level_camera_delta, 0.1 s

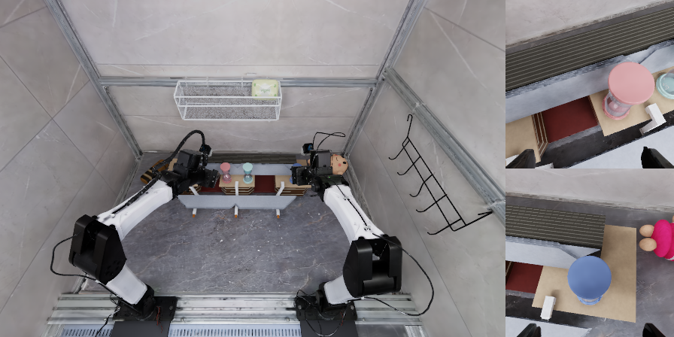R 203 673 559, -9 66 75, 99 0 12, 72. L -176 685 564, 25 66 71, 93 3 -36, 73. Camera 888, 0 76 65, 100 0 0

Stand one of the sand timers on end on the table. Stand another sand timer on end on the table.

R500500500500500500499 L518495501499506499499
